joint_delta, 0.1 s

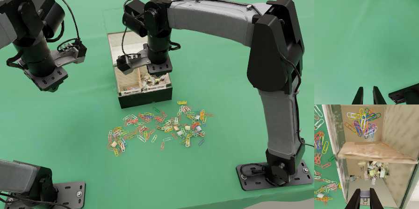R joints 45 119 107 -69 7 -52, 319 -13 108, 17 2 -99, 98 12 17, 16. L joints -18 77 73 -78 -12 31, 243 274 174, 18 17 -97, -72 -65 -25, 17. Camera -151 33 622, 56 -6 -82, -10 -99 0

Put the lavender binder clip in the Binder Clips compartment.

R494528470553504488495 L500500500500500500499
